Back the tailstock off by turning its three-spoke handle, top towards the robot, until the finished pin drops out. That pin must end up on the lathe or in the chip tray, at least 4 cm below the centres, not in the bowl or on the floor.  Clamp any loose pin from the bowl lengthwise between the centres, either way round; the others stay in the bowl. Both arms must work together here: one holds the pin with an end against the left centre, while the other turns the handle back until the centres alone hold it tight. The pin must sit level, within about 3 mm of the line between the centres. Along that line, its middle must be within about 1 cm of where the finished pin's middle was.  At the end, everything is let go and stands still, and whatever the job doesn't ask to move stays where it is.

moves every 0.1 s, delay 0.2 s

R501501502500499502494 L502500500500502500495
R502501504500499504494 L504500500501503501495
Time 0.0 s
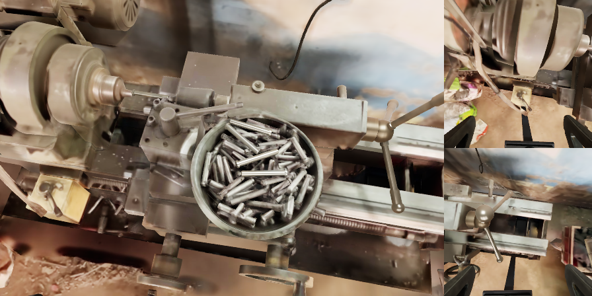C567 R594606300494590544600506502094 L413605302499588547600502498094

R503503510499497511488 L510501500501508502492
R504504515500495517488 L516502500502513503494
R504503521502493522488 L523502500503520505492
R500501522504490525488 L527500500505524506494
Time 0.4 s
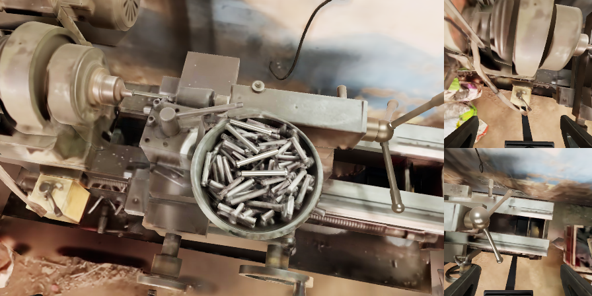C567 R597608302489590542599512500079 L415606302501589546600502494084

R495499525508487526488 L530497499507527507492
R492500526510486527488 L531496499508528506495
R488501528512485527488 L532496499508528506492
R487500531514485527488 L532497500508529506494
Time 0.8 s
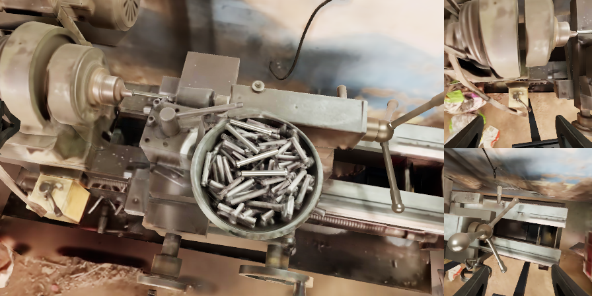C567 R600613310467584542594534506061 L423607302506588546596508472075

R485503534516485525488 L534497500508529505492
R485505535518485525488 L534496500508529505495
R483511533519485524488 L535495499508529505492
R483518531519486524488 L535494499508529505494
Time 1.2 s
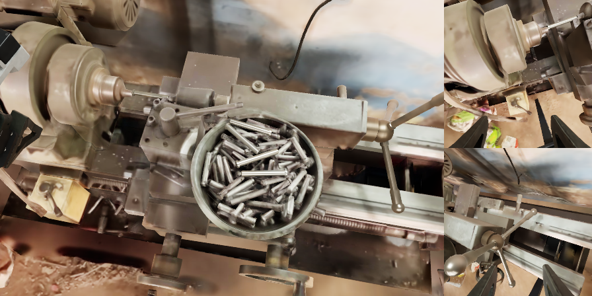C567 R598618320444570543582553520043 L431608302513587547584515449065

R482522529519487524488 L535494498508529505492
R480521528520487524488 L535494498508529505494
R473511527519486525488 L536495498508529505492
R466501525516486526488 L537495499508529505494
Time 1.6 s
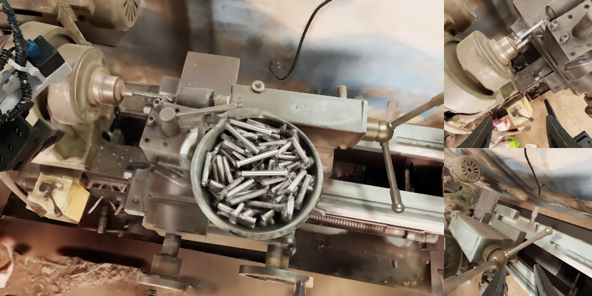C567 R594629328426552543566566535025 L441608302521586547567523429054

R458483515511486525489 L535495500508527504492
R455470504506488523491 L534495501507525504495
R462463498504491520493 L528495502506521503500
R470459486500495517495 L531493501507523503494
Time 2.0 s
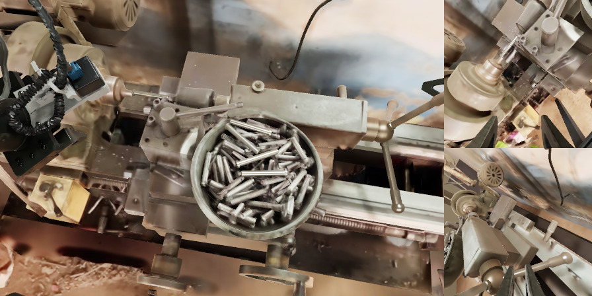C567 R583633334413533536548573549007 L450608301528585545545530416044

R476460475497498515500 L535489501508525503494
R482462463494502511500 L540486501510527503492
R484463454494504508500 L542485501510528503495
R486470448493506507500 L538486501509525502492
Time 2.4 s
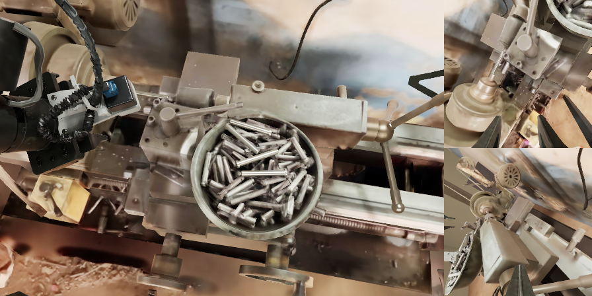C567 R577627330409526532540577550000 L459608301533585542524535410037

R488480448491508507500 L534486501509523501494
R486487446488508509500 L531487500508521501500
R487487461491505508500 L523489500507516500500
R486494464492504509500 L524488499506516500495
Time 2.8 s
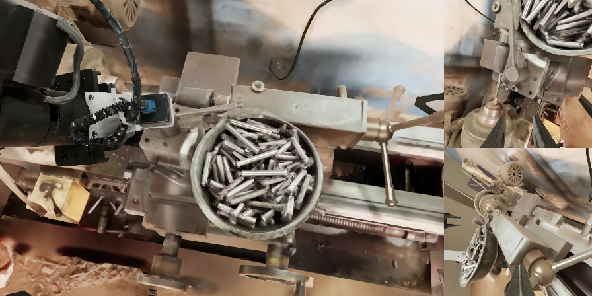C567 R575624316412528538544578544000 L468606301538584539503541409029

R485502461490504511500 L525489499506517500495
R484510453489506512500 L530488498507519500500
R485503463491504511500 L524490498505515500500
R485507467492502511500 L524490498505516500500
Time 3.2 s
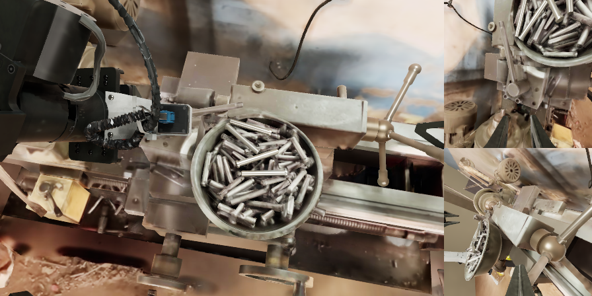C567 R574628306413528541544582537000 L474605302541583538490545411024

R487515471491501512500 L526489498506516500500
R486527466488500514500 L530490496506519501500
R487521470488499512500 L524492496504516501500
R488524477486498510500 L524492497504516501500
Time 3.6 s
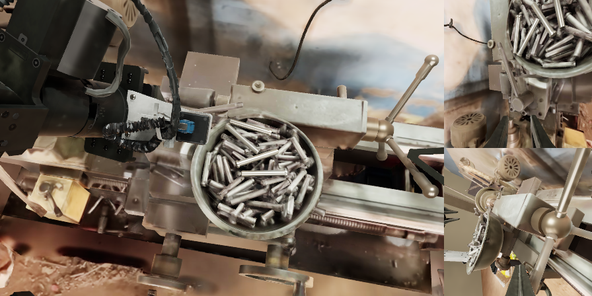C567 R571634298413525542540586533000 L481603302544583536477549416024

R492530483485497509500 L524493496504516501500
R492540484483496509500 L528494493504519502500
R494534486485497507500 L522496492503516502500
R496534493486496504500 L522498493502516503500
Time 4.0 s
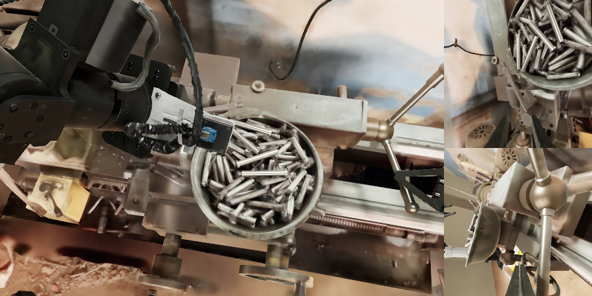C567 R569643293410522537532592523000 L488602303547582534466552422024

R499535501488495501500 L523500492501517503500
R501544506485493500500 L527501492501519504500
R501537504487494499500 L520503491500515504500
R503534511488493496500 L518508490499515505500
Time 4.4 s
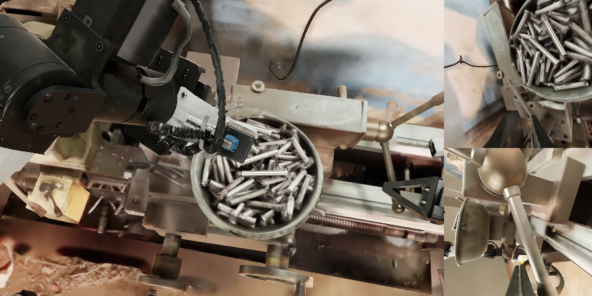C567 R568653292408522531527596512000 L495601304549582531455554429024

R505530520488492494500 L517512490498514506500
R506533528486491494500 L521514492498515506500
R507531534487491494500 L517519492496513506500
R507527536489490493500 L511521492494510506500
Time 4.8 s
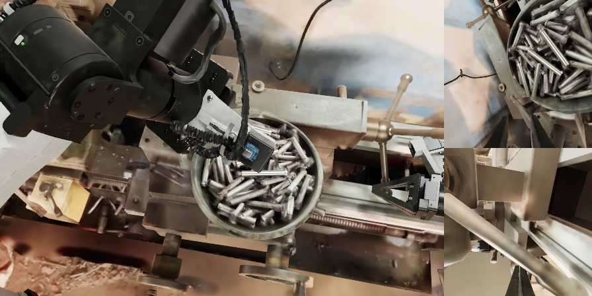C567 R570664297406529520531595504000 L501604305548584526445552435024

R508521539491490493500 L506520492494507506500
R505513527492493495500 L504514492494506504500
R504504526495494496500 L503510491495505503500
R503497528497495497500 L502507491496505502500
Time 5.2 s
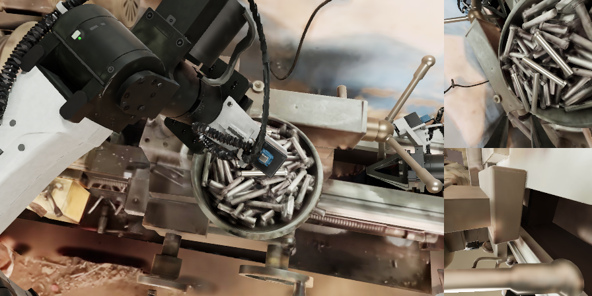C567 R573673310409540508540592504000 L504610305544587521439547436024

R504494538500494497500 L502507491496504502500
R500494529500496499500 L502507491496504502500
R498488526503497501500 L502507491496504502500
R496482525506498502500 L502506491496504502500
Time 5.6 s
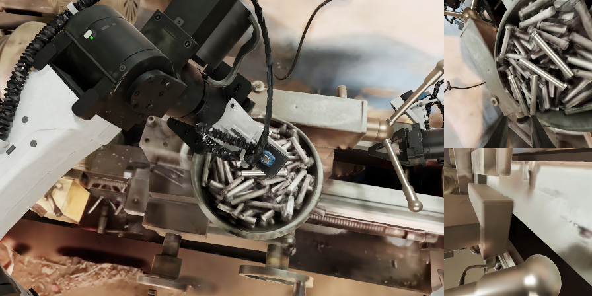C567 R577673322412547505547587513000 L504611305544588521438546436024

R497481526507499502500 L502506491496504502500
R496474530513500503500 L501506491496504502500
R495469531517501505500 L501505491496504502500
R495460533522502508500 L501505491496504501500
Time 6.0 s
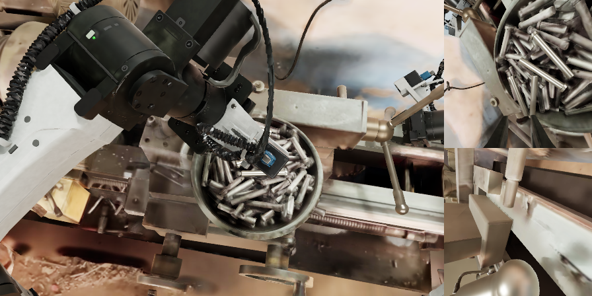C567 R579670329414551507551584520000 L504611305543588520438546436024

R494449537527503510500 L501505491496504501500
R493452531524503510500 L501505491496504501500
R493441529526503511500 L501505491496504501500
R493430526527503513500 L501505491496504501500
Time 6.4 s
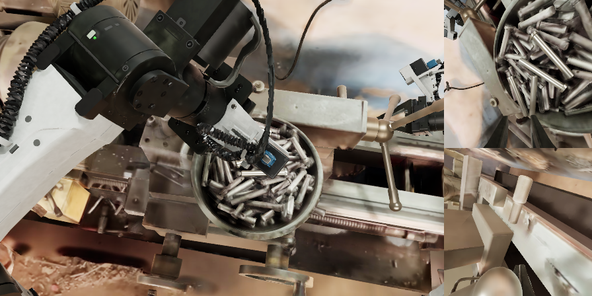C567 R580667335413548515550581530000 L504611305543588520438545436024

R493430522525503514500 L501504492496503502500
R492425514522502516500 L500504494497502502500
R491422507519501517500 L500502496
R491418502517500518500 L500499498
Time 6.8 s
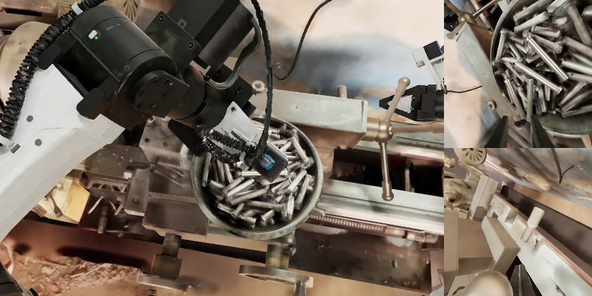C567 R580658341412540525547577543000 L504613304543589516436543436024

R492427500514500515500 L501497498
R491425491512500514500 L501497499
R490425482509500514500 L501497499
R489422475507500514500 L501497499
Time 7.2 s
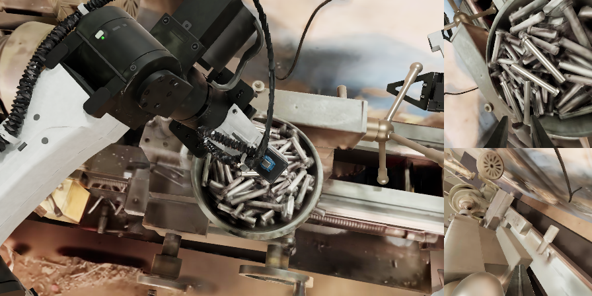C567 R579647342410531529542576549000 L504613304542589516435542436024

R489433479505499513500 L501497499
R489444484505499512500 L501497499
R489448478502501510500 L501497499
R488447467500503509500 L501497499
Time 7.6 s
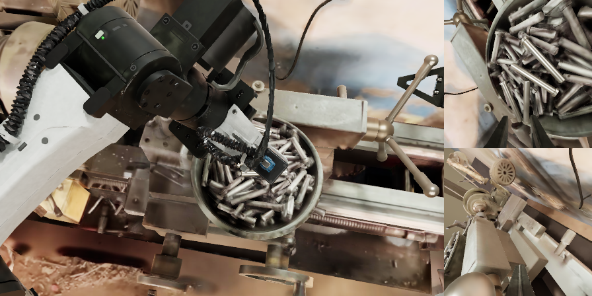C567 R578636338408527529539576551000 L504613304542589516435542436024

R486442457498504509500 L501497499
R486448462497503509500 L501497499
R486460460494504509500 L501497499
R485471455491506510500 L501498500
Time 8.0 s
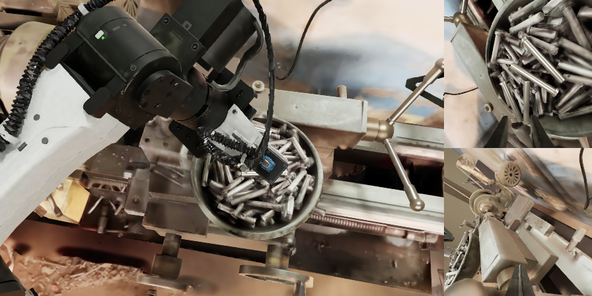C567 R577627330409527532541575552000 L504613303542589516435542436024

R482476446489507510500
R483475457491505509500
R483482459492505509500
R483489458491505511500
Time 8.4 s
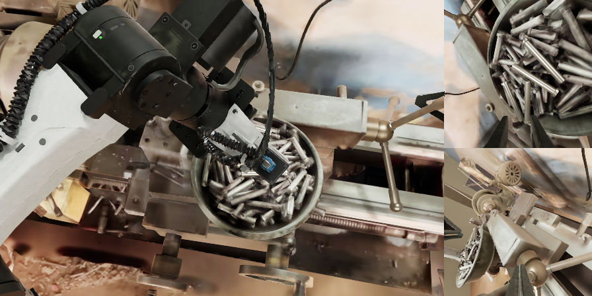C567 R576625318412530537545577545000 L504612303543589516435542437024

R482498450489507513500
R483494460491505511500
R483499464491504512500
R484507465491503513500
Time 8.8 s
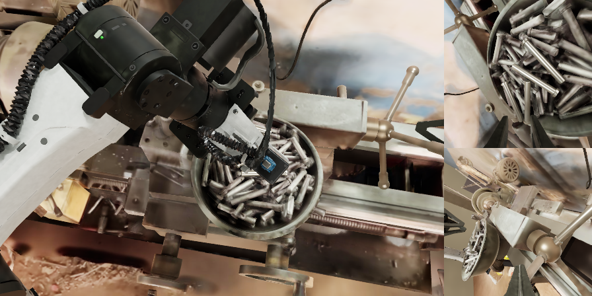C567 R574627307414530541546580539000 L504613303543589516435542437024

R484519461488503515500
R485512468490502513500
R486516472489499512500
R488522476489498511500
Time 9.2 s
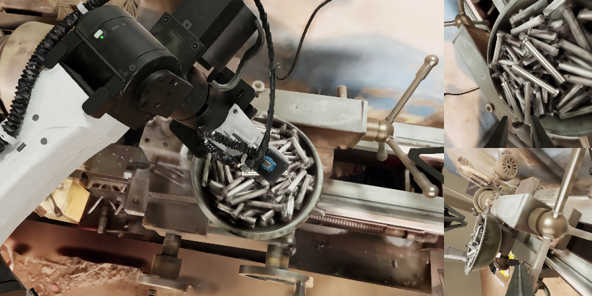C567 R572633299413526542541586532000 L504613303543589516435542437024

R489532475486497512500
R490529479485498511500
R492531485484497508500
R495529491486496505500
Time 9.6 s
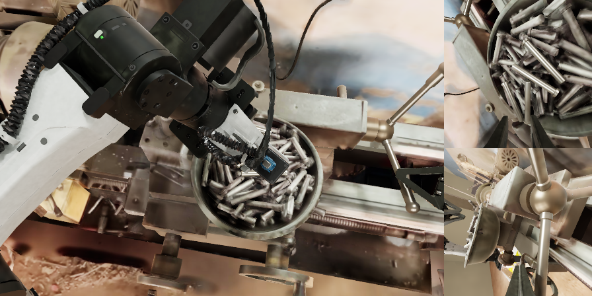C567 R569642294410522538533591525000 L504613303543589516435542437024

R496532495486496504500
R497533496487495503500
R497525495491496501500
R498521497491496500500
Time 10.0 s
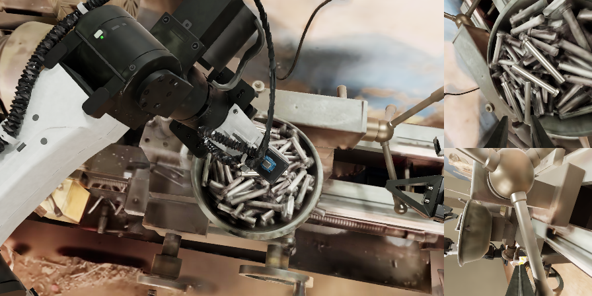C567 R569650293408522534528595516000 L504613303543589516435542437024

R498517498492496500500
R497516500491496500500
R498515501491497500500
R499512502492498500500
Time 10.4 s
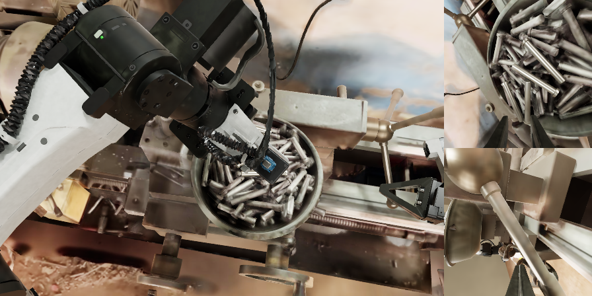C567 R569656292408524530528595512000 L504613303543589516435542437024

R500510504493498500500
R501509504493498501500
R501508505494498500500
R501505504495499501500
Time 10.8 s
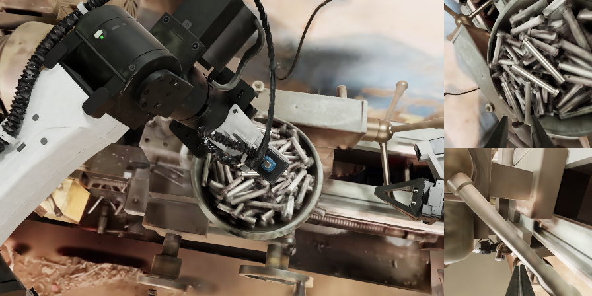C567 R569659293407526527529595509000 L504613303543589516435542437024

R500502503496499501500
R500500502496500501500
R500499502497500501500
R500499502497500501500
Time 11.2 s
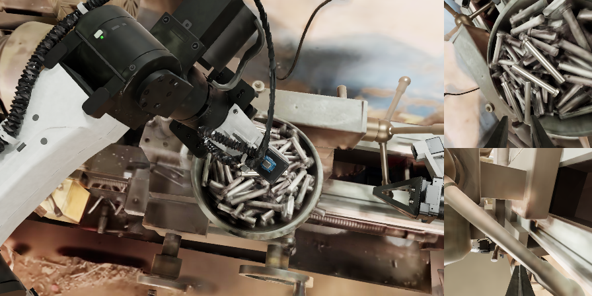C567 R569661293407527525530595507000 L504613303543589516435542437024

R500498502497500501500
R500498502497500501500
R500498502497500502500
R500498502497500502500
